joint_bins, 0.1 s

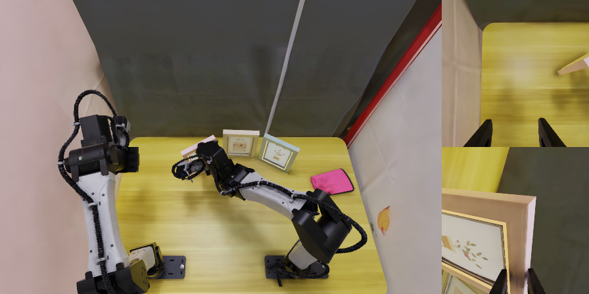R joints 47 91 58 3 17 -84, 354 78 172, 78 40 -49, 40 28 87, 20. L joints 15 70 86 -78 7 13, 258 279 272, 48 0 -88, 0 -100 1, 44. Camera -108 13 966, 51 0 -86, 0 -100 0

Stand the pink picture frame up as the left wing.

128 128 128 129 128 128 0 128 128 128 128 128 128 120
